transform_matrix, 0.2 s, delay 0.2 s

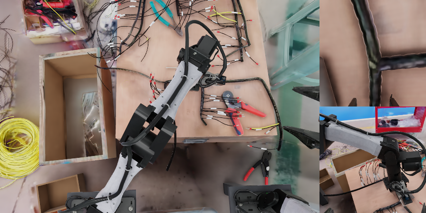R 255 -199 639, 39 88 -27, 91 -41 -1, 91. L 438 -42 319, 12 -20 -97, -97 18 -16, 32. Camera 157 137 1096, 23 -7 -97, -3 -100 7
right matrix: 0.119 0.911 0.395 0.255 0.238 -0.412 0.879 -0.199 0.964 -0.010 -0.266 0.639; gripper: 0.091
left matrix: -0.202 -0.972 0.120 0.438 -0.964 0.175 -0.202 -0.042 0.175 -0.156 -0.972 0.319; gripper: 0.032

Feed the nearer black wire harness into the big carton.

right matrix: 0.118 0.911 0.395 0.255 0.239 -0.412 0.879 -0.199 0.964 -0.010 -0.266 0.639; gripper: 0.092
left matrix: -0.202 -0.972 0.118 0.436 -0.964 0.176 -0.201 -0.042 0.175 -0.155 -0.972 0.314; gripper: 0.000
